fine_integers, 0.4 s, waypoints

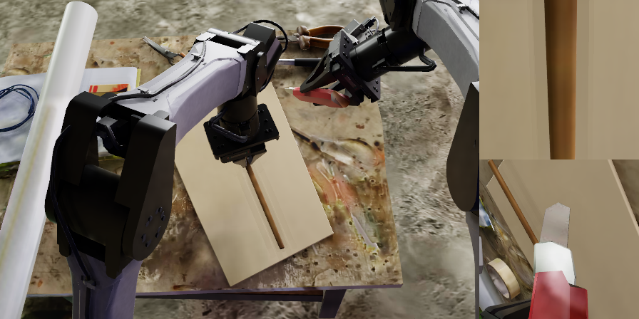R 463 -39 116, -3 75 -66, -24 -65 -72, 31. L 385 73 41, 0 -1 -100, 35 -93 1, 9. Camera -19 13 720, 51 9 -86, 4 -100 -8
46316,-3868,11576,-22848,2590,1530,3144,38518,7279,4131,30792,5644,-13,863

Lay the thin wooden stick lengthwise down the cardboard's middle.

46524,-4020,11295,-22780,3084,1850,0,38544,7574,2811,30863,6071,55,0
